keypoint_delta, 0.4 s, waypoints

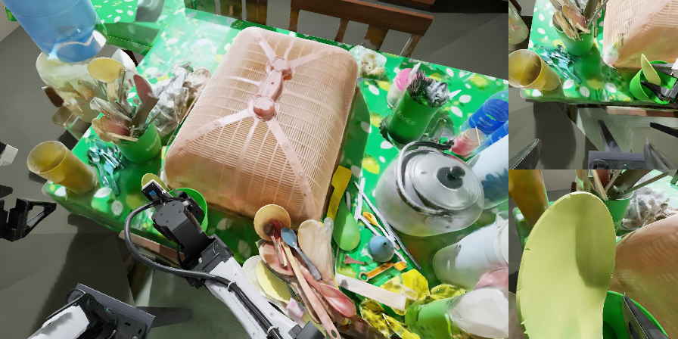R -215 637 242, -54 45 71, 75 -13 65, 48. L -406 454 174, 20 83 52, 94 -1 -34, 92. Camera 768, 0 89 46, 100 0 0

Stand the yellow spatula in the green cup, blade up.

R523418498484474505514473519 L500499501504501497495501500
